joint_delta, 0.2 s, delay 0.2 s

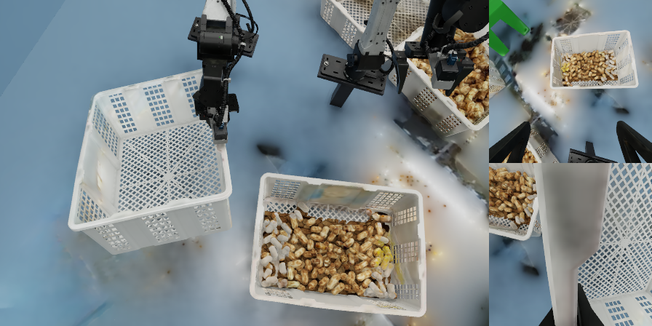R joints 13 87 68 -41 -3 -10, 367 -114 335, 47 17 -87, 40 -92 4, 10. L joints 20 69 105 -86 0 12, 230 293 556, 61 22 -77, 19 -97 -13, 94. Camera 735 8 1297, -30 -3 -95, -28 96 6

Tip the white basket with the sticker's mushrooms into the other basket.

R510565421509609470490
